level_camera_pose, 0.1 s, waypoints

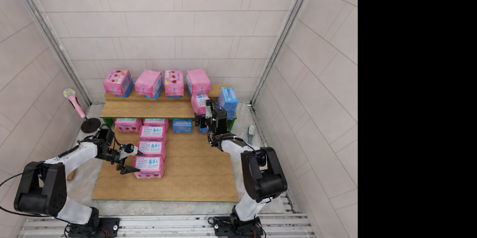R 130 676 601, -24 30 92, -97 -1 -25, 92. L -194 739 350, 88 48 -2, 2 1 100, 80. Camera 860, -1 77 64, 100 1 0
R532669400476530592403499475092 L452685338588548498502501600080

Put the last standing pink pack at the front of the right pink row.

R532668401476528593403500475093 L451683337586550499501501600081
